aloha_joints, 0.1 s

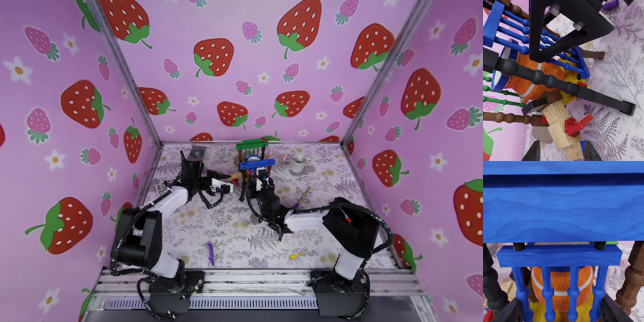R joints 53 102 46 48 42 6, 369 -9 183, 98 17 -10, 17 -99 -1, 62. L joints -9 87 50 -4 45 89, 360 120 164, 40 -80 -45, -66 9 -75, 36. Camera -124 55 882, 64 0 -77, 0 -100 -1
[-0.160, 1.522, 0.880, -0.063, 0.779, 1.550, 0.38, 0.921, 1.784, 0.798, 0.842, 0.742, 0.107, 0.65]

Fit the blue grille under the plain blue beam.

[-0.160, 1.522, 0.880, -0.063, 0.779, 1.550, 0.38, 0.918, 1.768, 0.809, 0.827, 0.740, 0.091, 0.22]
